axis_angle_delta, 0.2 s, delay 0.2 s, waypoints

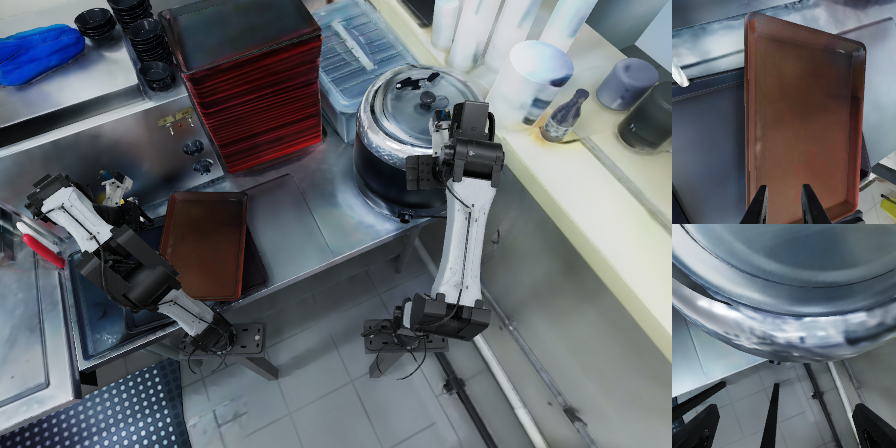R 274 -269 324, 50 1 -87, 3 -100 0, 95. L 247 402 177, 33 -30 -89, 5 -94 34, 25. Camera -188 -48 992, 46 -1 -89, -3 -100 0

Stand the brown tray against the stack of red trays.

right position: 0.0 0.0 0.0
left position: -1.2 2.9 -5.0; rotation: -1.00 0.03 -0.09 9.8; gripper: 2.4
